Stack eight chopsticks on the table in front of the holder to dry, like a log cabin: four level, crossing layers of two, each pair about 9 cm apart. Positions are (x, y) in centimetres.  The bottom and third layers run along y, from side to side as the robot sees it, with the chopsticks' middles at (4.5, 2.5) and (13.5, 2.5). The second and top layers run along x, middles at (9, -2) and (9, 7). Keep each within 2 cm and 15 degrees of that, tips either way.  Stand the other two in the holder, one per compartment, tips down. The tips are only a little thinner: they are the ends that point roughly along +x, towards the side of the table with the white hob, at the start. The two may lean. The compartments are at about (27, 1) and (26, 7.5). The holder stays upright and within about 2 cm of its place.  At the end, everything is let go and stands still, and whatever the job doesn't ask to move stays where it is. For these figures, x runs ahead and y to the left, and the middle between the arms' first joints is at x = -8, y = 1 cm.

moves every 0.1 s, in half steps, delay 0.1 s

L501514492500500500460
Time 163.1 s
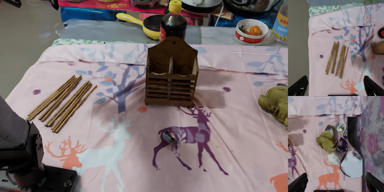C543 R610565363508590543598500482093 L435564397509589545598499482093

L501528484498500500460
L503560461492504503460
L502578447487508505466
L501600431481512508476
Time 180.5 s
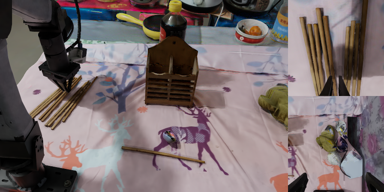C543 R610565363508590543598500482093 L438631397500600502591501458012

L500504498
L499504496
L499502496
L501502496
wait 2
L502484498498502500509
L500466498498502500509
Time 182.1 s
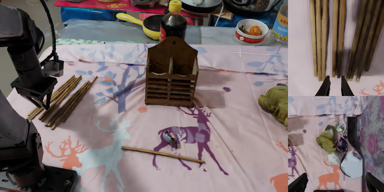C543 R610565363508590543598500482093 L424630372500600500594500467021

L477524453502510500500
L488528480502510502500
L496524503504510501500
L496518513506508501500
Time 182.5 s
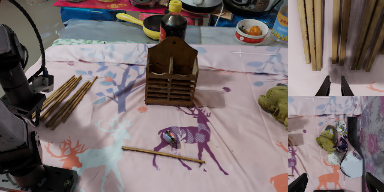C543 R610565363508590543598500482093 L422635365501600498594499466021

L496510513506506501500
L498502511506504501500
L498498509504504501500
L499498506
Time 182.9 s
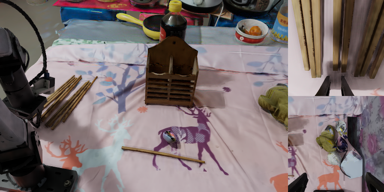C543 R610565363508590543598500482093 L421636366500600500594500465021

L499498504
L501498504
hold
hold
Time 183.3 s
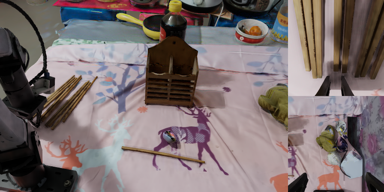C543 R610565363508590543598500482093 L421636366500600500593500464021

L494498503502506500500
L491496506502508502500
L494496509502506502500
L498496513
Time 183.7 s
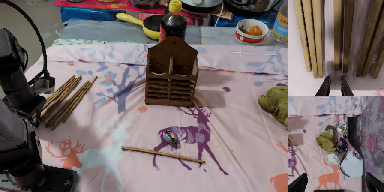C543 R610565363508590543598500482093 L421636366500600500592500461021

L501496516
L502496520
L502496522
L505496526
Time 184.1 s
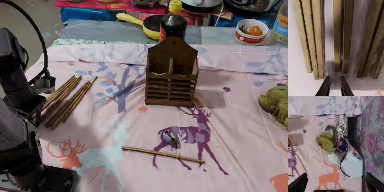C543 R610565363508590543598500482093 L421636367500600500592500460021

L505496526
L505496526
L507496527
L507498529
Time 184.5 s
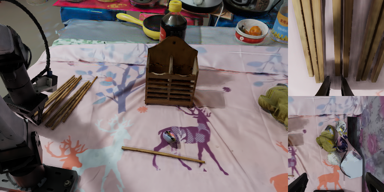C543 R610565363508590543598500482093 L421636369500600500592500460021

L506498523
L503498518
L503498514
L503498514
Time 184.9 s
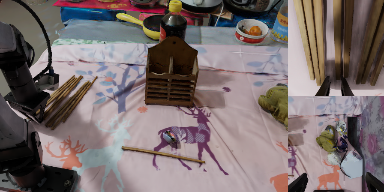C543 R610565363508590543598500482093 L422636370499600500592501460021

L503498514
L502498512
L501498508
L501498506
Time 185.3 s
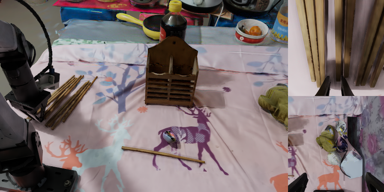C543 R610565363508590543598500482093 L422636371499600501592501461021

L501498504
hold
hold
hold
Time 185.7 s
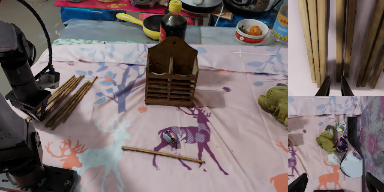C543 R610565363508590543598500482093 L422636372499600502592501461021

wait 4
L500498498500500498488
L500498498500500498488
L499498496500500498493
L499500496
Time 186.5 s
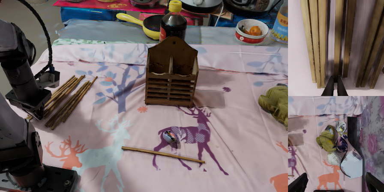C543 R610565363508590543598500482093 L423636373500600502592501461008

L499500496
L499500496
hold
hold
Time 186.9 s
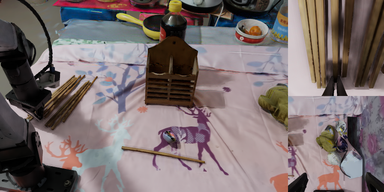C543 R610565363508590543598500482093 L423636372500600501592500461007

L498500498500500500493
L498500498500500500493
L498500498500500502494
L498500498500500502494
